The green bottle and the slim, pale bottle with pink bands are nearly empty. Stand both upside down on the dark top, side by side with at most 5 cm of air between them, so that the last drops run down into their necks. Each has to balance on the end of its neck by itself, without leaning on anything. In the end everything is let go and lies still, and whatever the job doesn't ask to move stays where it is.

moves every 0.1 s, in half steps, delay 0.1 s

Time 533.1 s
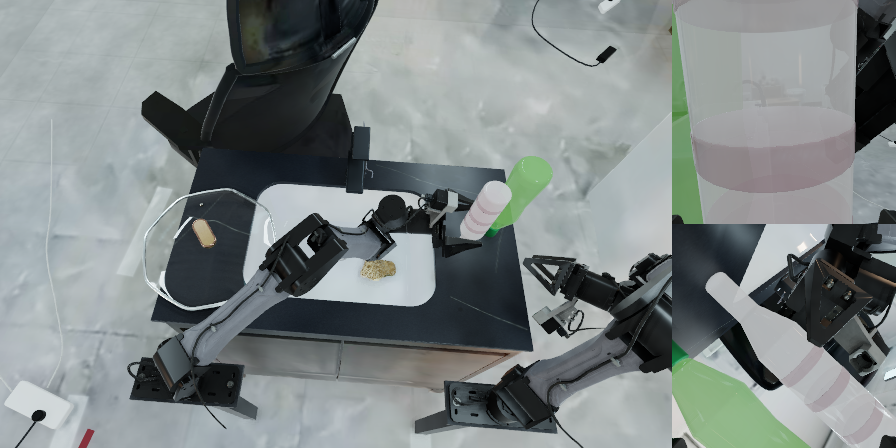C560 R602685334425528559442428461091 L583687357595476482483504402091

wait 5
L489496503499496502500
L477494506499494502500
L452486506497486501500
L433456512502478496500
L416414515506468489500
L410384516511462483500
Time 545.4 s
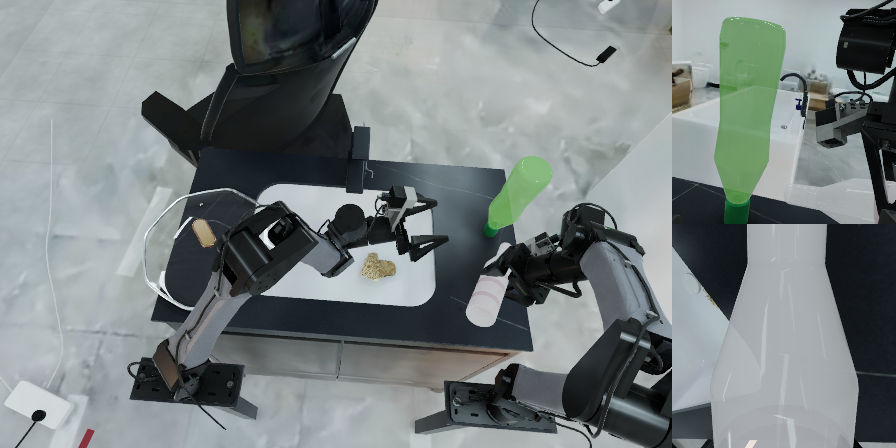C560 R585693328455587521560546435051 L559679354598482510506481402091

R501462537481578571490 L496514482444514507500
R505458539479574575490 L497506485453512505500
R506456537479570579490 L498498486458512503500
R510452537479566584490 L498488487468510501500
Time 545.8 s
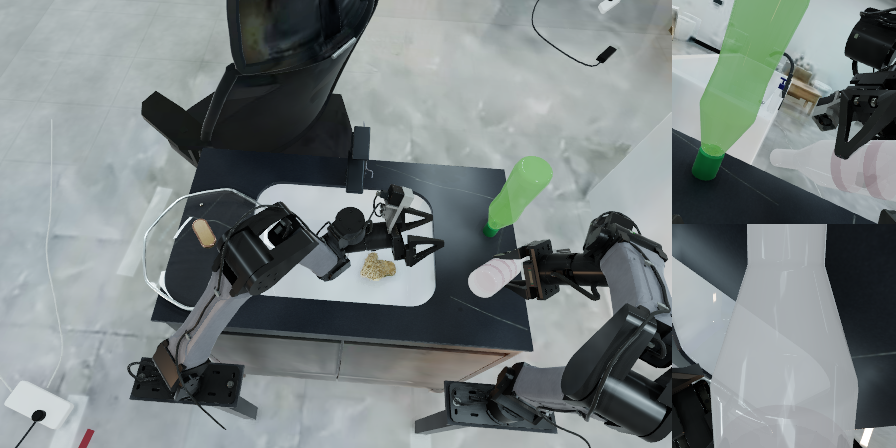C560 R589688333443575535516551415051 L558685352599490508503454411091

R510450532479564588490 L498484487473508500500
R515448532479560593490 L498478490485504499500
R517446532479560597490 L499472493493502496500
R522450532480556598490 L500466496
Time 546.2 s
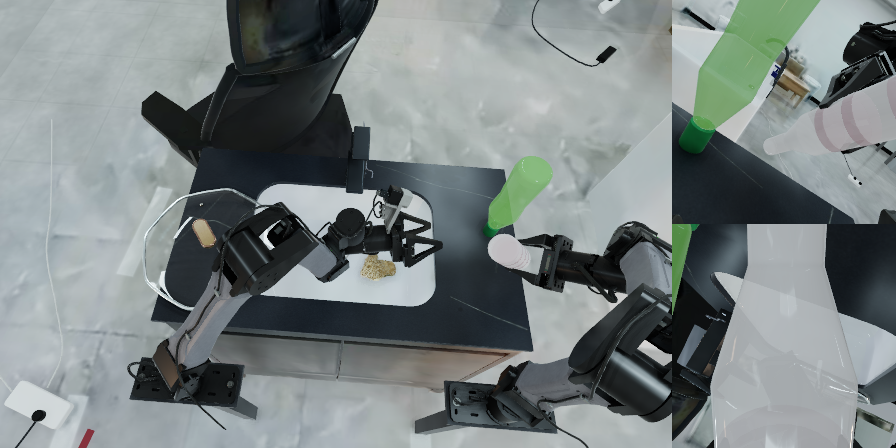C560 R594683338434557549471542414051 L558688351600494507502442419091

R526454532483552597490 L500464496503502495500
R524466531486544587490 L500464496505502494500
R523478530491538579490 L500464496505502494500
R513490527496528559490 L500464496505502494500
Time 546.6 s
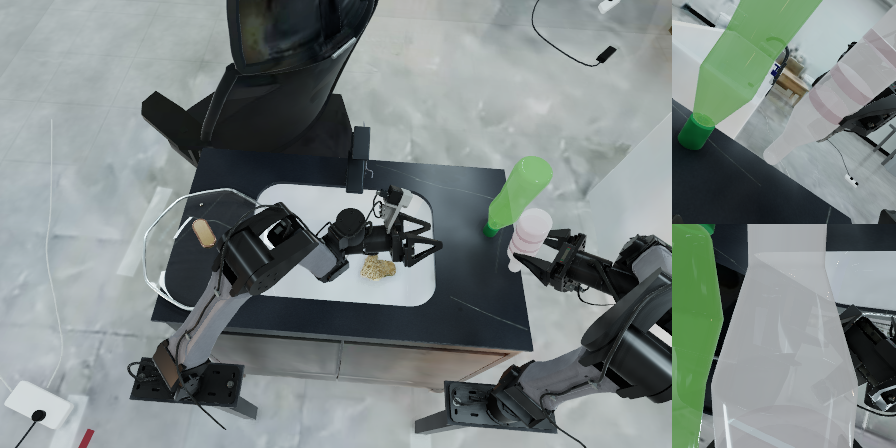C560 R599680342431537562440517422051 L558688351600494506502440420091

R505504521499520545490 L500464496505502494500
R499508511500512534490 L500468496505500496500
R498506508502508526490 L501482498
R496502503502506522490
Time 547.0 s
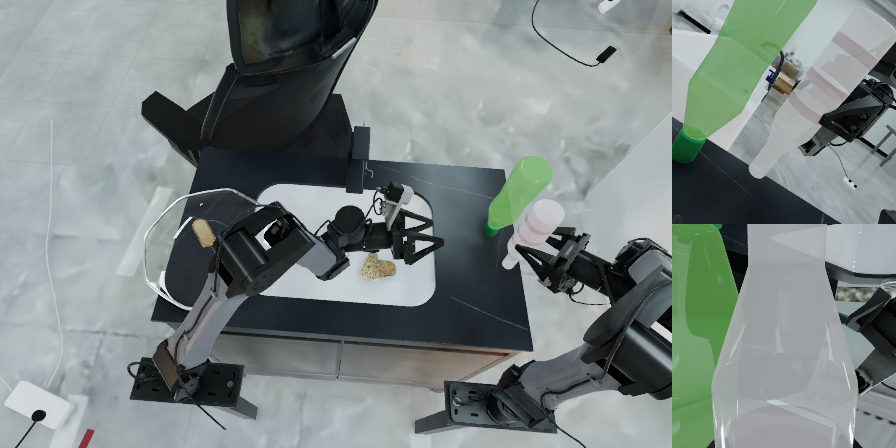C560 R600679345432529567431507428051 L558684351599491506500442418091

R494504499501504519490 L501508498
R492504498501502519490 L501508498
R492504498501502519490 L501508498
R492502498502502517490 L502506501
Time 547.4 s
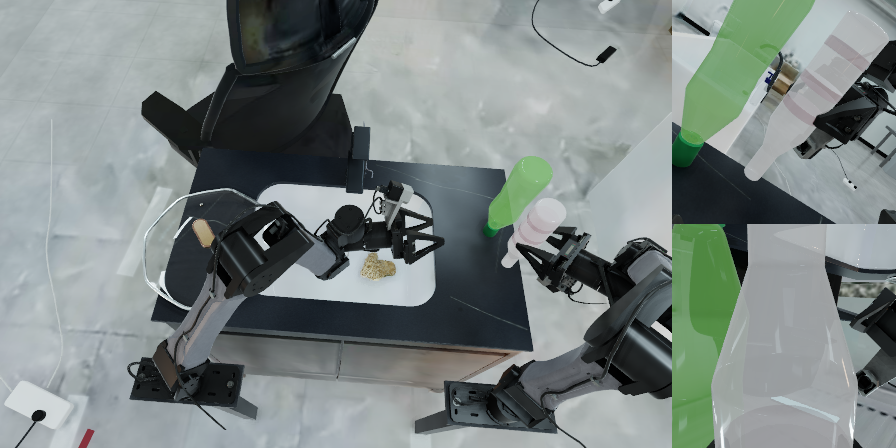C560 R600680345432527568430505428051 L557683351599491506500442418091

R495500497502502513490 L502506501
R498496499503502506490 L502506501
L500504500
L500504500
